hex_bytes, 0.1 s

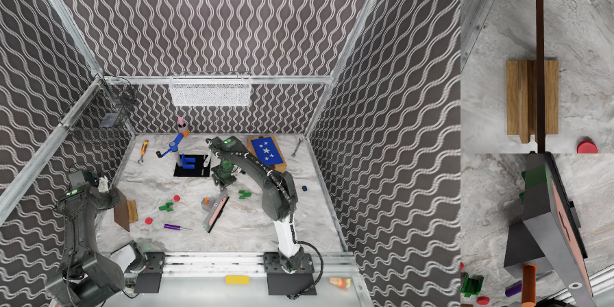R -44 729 380, -25 95 -21, 63 -1 -78, 34. L -479 722 307, -15 92 36, 90 -2 44, 4. Camera 883, 0 79 62, 100 -1 0

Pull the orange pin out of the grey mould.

7D07D68347F27F27B7A167F87FF7F77FA7FD7F7FFF
